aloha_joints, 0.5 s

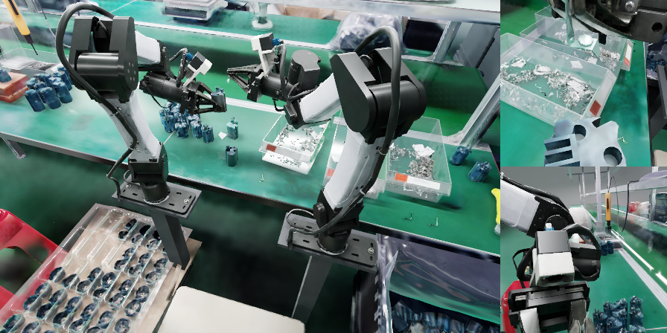R joints 34 86 35 61 -51 13, 239 92 271, 7 99 12, 100 -6 -8, 1. L joints 17 79 48 -76 73 101, 215 129 187, 20 -94 -29, -96 -25 12, 31. Camera -394 -160 616, 67 22 -71, 31 -95 0
[0.305, 1.383, 0.837, -1.335, 1.274, 1.768, 0.34, 0.598, 1.503, 0.618, 1.066, -0.890, 0.228, 0.01]

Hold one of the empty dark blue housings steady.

[0.317, 1.393, 0.851, -1.350, 1.299, 1.766, 0.00, 0.598, 1.525, 0.642, 1.063, -0.889, 0.246, 0.00]
